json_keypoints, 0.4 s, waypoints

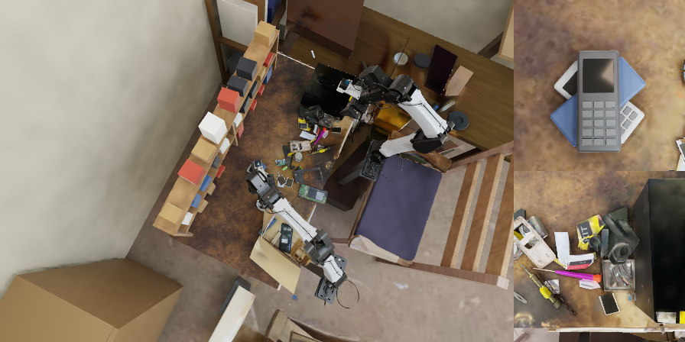R 268 -358 315, 47 -2 -88, -2 -100 2, 95. L 484 40 117, 32 -45 -83, -82 -58 0, 74. Camera 386 287 1325, 10 -22 -97, -91 -41 0
{"right": {"points": [210.9, -355.7, 421.2, 268.7, -301.2, 314.5, 266.5, -415.8, 316.4]}, "left": {"points": [445.3, 94.6, 216.4, 445.5, 13.3, 116.4, 522.4, 67.6, 116.7]}}

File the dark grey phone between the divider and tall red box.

{"left": {"points": [448.1, 92.2, 211.6, 446.1, 10.0, 112.4, 523.5, 62.7, 111.4]}}
